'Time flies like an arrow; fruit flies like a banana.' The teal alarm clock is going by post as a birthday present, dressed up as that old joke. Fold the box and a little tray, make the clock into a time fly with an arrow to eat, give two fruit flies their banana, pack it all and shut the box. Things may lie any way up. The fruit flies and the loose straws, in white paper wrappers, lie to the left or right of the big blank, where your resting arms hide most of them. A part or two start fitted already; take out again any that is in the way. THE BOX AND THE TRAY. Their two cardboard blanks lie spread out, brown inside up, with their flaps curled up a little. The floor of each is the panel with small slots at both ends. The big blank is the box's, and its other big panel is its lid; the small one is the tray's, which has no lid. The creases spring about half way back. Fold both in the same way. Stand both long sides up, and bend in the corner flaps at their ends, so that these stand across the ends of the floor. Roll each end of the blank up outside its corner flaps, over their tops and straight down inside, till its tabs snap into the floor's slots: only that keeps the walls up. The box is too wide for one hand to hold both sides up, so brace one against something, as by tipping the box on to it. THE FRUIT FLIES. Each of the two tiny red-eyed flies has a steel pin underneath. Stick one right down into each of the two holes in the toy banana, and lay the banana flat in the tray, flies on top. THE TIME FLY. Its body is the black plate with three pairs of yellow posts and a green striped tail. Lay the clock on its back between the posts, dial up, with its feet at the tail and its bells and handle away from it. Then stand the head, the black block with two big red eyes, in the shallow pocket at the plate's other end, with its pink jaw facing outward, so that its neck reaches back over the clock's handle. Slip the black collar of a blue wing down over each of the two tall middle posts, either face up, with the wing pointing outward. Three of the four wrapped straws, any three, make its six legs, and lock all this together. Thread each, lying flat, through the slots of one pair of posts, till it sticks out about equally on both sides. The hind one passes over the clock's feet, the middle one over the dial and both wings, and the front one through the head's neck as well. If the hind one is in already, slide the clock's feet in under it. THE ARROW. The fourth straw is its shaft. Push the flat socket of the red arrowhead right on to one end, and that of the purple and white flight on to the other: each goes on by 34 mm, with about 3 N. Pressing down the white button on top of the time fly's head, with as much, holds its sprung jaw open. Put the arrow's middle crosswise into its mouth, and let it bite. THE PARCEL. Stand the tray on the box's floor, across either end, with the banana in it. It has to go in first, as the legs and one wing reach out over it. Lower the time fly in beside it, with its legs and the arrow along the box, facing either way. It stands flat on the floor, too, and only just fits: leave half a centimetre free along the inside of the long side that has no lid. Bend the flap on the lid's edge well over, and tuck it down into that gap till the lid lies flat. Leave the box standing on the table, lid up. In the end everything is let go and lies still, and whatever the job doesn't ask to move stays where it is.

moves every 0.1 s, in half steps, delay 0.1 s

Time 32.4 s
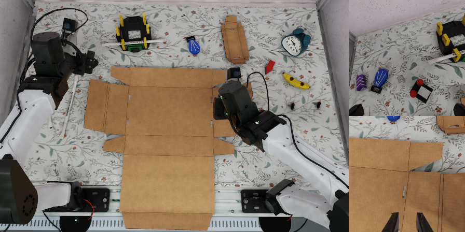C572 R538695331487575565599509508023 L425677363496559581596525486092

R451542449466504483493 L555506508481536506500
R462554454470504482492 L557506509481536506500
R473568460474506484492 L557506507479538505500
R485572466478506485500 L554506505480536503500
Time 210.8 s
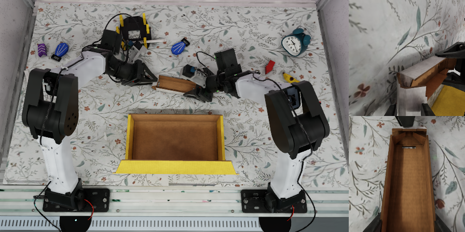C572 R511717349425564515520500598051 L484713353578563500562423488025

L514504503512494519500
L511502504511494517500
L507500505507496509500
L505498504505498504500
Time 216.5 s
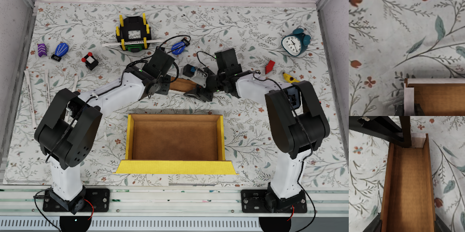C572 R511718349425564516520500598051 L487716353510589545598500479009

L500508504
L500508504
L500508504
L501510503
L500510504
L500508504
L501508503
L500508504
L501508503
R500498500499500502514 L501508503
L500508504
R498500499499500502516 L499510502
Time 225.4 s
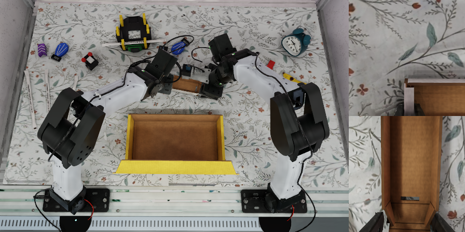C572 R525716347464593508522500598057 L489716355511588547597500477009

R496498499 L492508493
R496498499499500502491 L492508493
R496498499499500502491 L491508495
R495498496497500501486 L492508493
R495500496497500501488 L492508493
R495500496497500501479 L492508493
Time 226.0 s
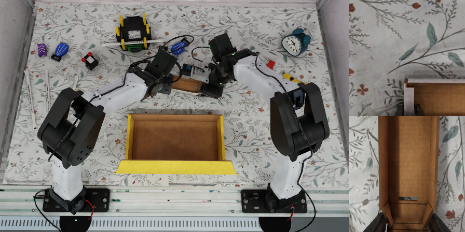C572 R525716347464593509522500597051 L489716355511588547597500477009

R495500496497500501479 L492508493
R495498496497500501471 L492508493
R495498496497500501471 L492508493
R494498498497500501471 L492506493
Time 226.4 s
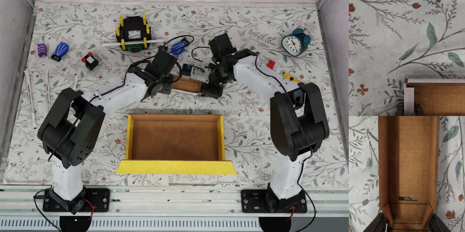C572 R525716347464593509522500597051 L489716355511588547597500477009

R494498498 L492506493
R494498498 L492506493
R494496498 L491506495
R494496498 L492506493
R494496500 L492506493
R494496500 L492506493
R494496500 L492506493
R494496500 L492506493
R494496500 L492506493
R494496500 L492506493
R494494500 L492506493
R494494500 L494506493
R496496499 L494506493
R496496499 L494506493
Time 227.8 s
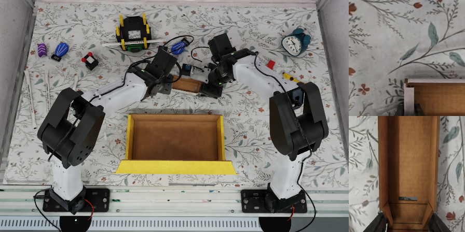C572 R525716348464593508522500597051 L489716355510588547597501478009

R496496499 L496506494
R498498499499500502514 L496506494
R500500500500500500510 L496506494
R496496500499498502509 L496506494
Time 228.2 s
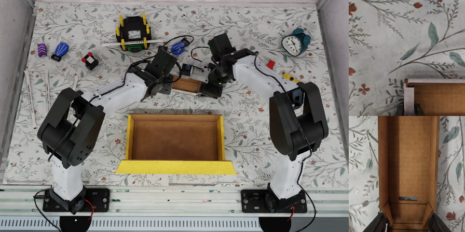C572 R525716348464593508522500597051 L489716355510588547597501478009

R495490502 L496506494
R496488505 L496506494
R498490506 L496506494
R500494504 L496506494
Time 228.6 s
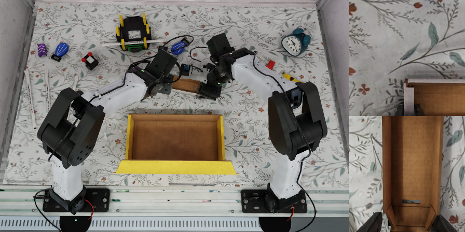C572 R524716347463593507522502597060 L489716355510588547597501478009

R502494505 L496506494
R502494505 L496506494
R502494505 L496506494
R502494505 L496506494
R502494505 L496506494
R502494507 L496506494
R502494505 L496506494
R502494505 L496506494
R502494507 L496506494
R502494505 L496506494
R502494507 L496506494
R502494507 L496506494
R502494507 L496506494
R503494508 L496506494
R502494505 L496506494
R502494505 L496506494
R502494505 L496506494
R502494505 L496506494
R502494505 L496506494
R502494505 L496506494
R502494505 L496506494
R502494505 L496506494
R502494505502500501490 L496506494
R502494505502498501490 L496506494
R501496503502498501484 L496506494
R502498501500498500489 L496506494
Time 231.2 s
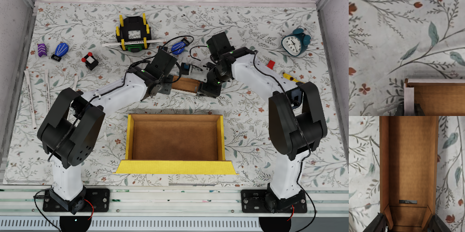C572 R523715348463593507522501598049 L489716355510588547597501477009

R502498501500500500483 L496506494
R502498501500500500489 L498506495
R501498503502500501484 L498506495
R503498503502500501490 L498506495
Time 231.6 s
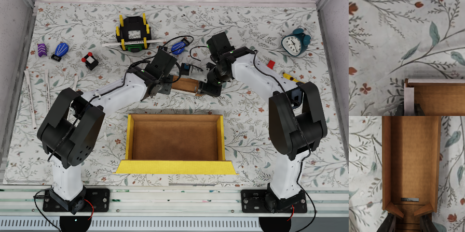C572 R524715347463593506522502598028 L488716355510588547597501477009

R502498505502500501494 L498506495
R502498505 L498506495
R502498505 L498506495
R502498505 L498506495
R502498505 L498506495
R502498505 L498506495
R502498505 L498506495
R502498505 L498506495
R501498503 L498506495
R501498503 L498506495
L498506495
R501498503 L498506495
L498506495
R501498503502500501512 L498506495
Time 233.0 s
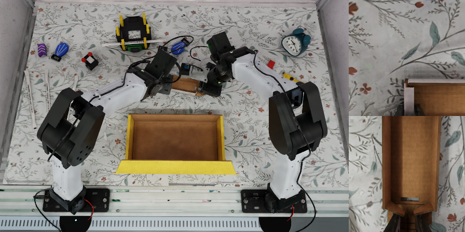C572 R524715347463593506522502598020 L488716355510588547597501477009

R501498503502500501512 L498506495
R500498500500500500507 L498506495
L498506495
L498506495
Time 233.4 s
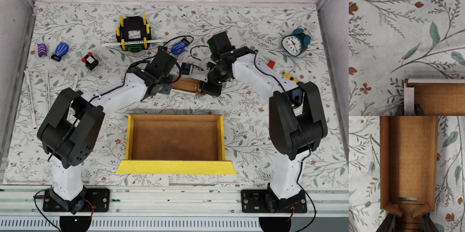C572 R524715348463593507522501598032 L488716355510588547597501477009

L498506495
R501488498 L498506495
R501476498 L498506495
R501462498 L498506495
R501452496 L498506495
R502440494499504502500 L498506495
R505428491496506505500 L498506495
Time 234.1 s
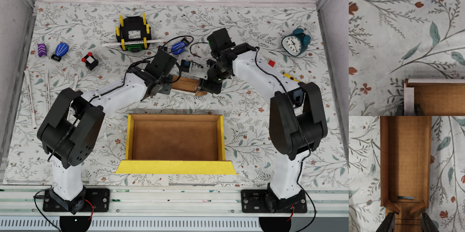C572 R523712349463593507522501598032 L488716355510588547597501478009

R511436489488518510500 L498506495
R513452488481530516500 L498506495
R517474483474538518494 L498506495
R515486478469540520494 L498506495
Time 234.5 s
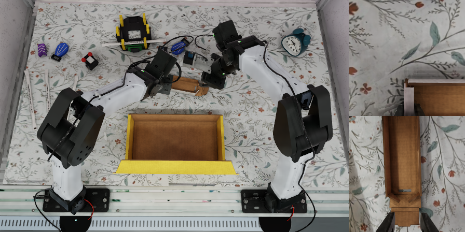C572 R525704349459591507529506595031 L488716355510588547597501478009

R513490477468542522494 L498506495
R512492475468542522500 L498506495
R509492476468542522500 L500506496
R508488479470542523500 L498506495
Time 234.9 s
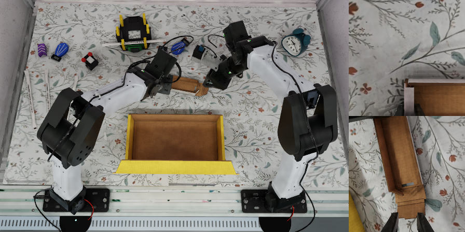C572 R528705348451587502546524586024 L488716355510588547597501478009

R506488483471542525494 L500506496
R508488486473544526494 L498506495
R507488488473544526494 L498506495
R506486489474542524500 L498506495
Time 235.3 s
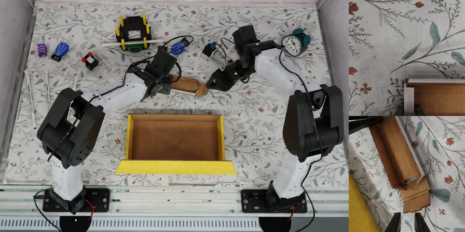C572 R530705346443582501559541569018 L488716355510588547597501478009

R504484491474542524500 L498506495
R505484491473542526500 L500506496
R505486491473542526495 L498506495
R507486492473542526495 L500506496
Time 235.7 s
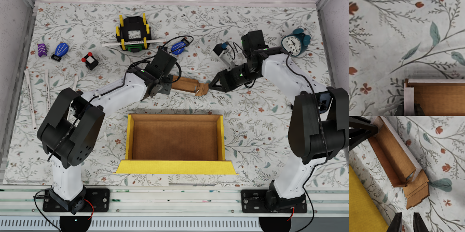C572 R532705345435576503567556549015 L488716355510588547597501478009

R507486494474542524495 L500506496
R507486494476542525500 L498506495
R506486496476542525500 L498506495
R506486496476542525500 L498506495
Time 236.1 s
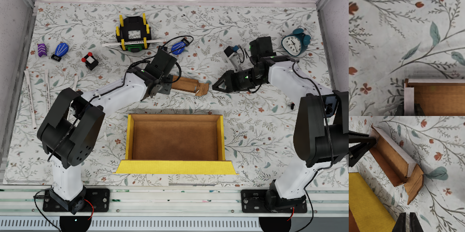C572 R534706343428569507568568526008 L488716355510588547597501478009

R507486498476542525500 L500506496
R507486498476542525500 L500506496
R508484501476542525493 L500506496
R510484502477542526493 L498506495
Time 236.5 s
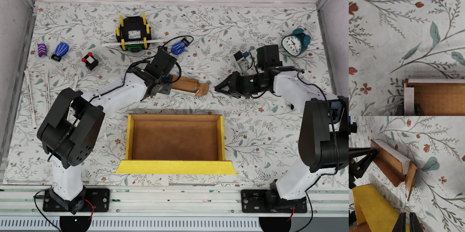C572 R536706342423563514563577502004 L488716355510588547597501478009

R505484504484530520500 L500506496
R500484504493518512500 L500506496
R497484507500510506500 L498506495
R497488501500504504500 L500506496
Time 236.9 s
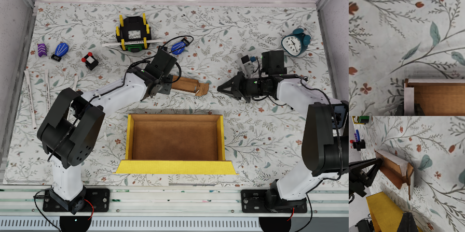C572 R537705343421558520556582486000 L488716355510588547597501478009

R497492497 L500506496
R498492495 L500506496
R500494496 L500506496
R500494496 L500506496
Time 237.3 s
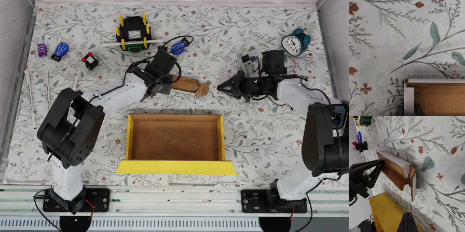C572 R537705343420557520555582485000 L488716355510588547597501478009

R500494496 L500506496
R500494496 L498506495
R500494496 L500506496
R500496496 L500506496
R499496497 L500506496
L500506496
L500506496
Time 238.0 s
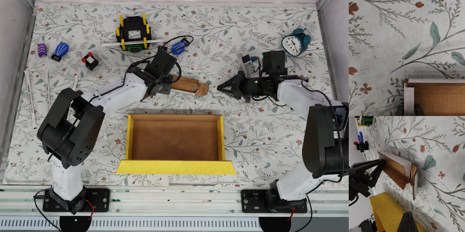C572 R537704343420557521555582485000 L488716355510588547597501478009

L500506496
R497514501 L500506496
R496528500503500499500 L500506496
R496526500 L500506496
R490532503 L500506496
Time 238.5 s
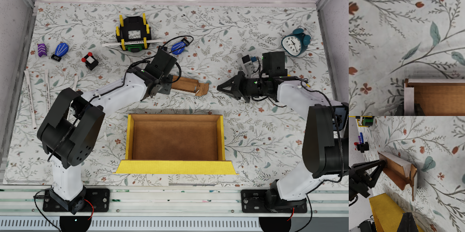C572 R537705343420556522554583486000 L488716355510588547597501478009

R489536507 L500506496
R490536505 L500506496
R487540501496500494500 L500506496
R486536503494500493500 L500506496
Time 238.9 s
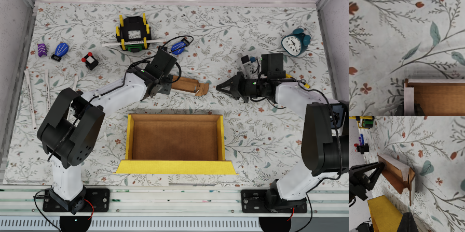C572 R536706344420555523554583488000 L488716355510588547597501478009

R486536503495500492500 L500506496
R489540507495502492500 L500506496
R488540508495502490500 L500506496
R489540511495502490500 L500506496
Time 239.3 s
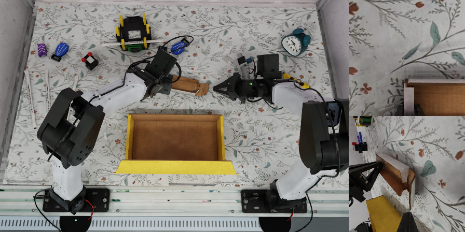C572 R534708344420555522554583488000 L488716355510588547597501478009

R492534510497502490500 L500506496
R496530509497502492500 L500506496
R500522511498502493500 L500506496
R501522509498502493500 L500506496
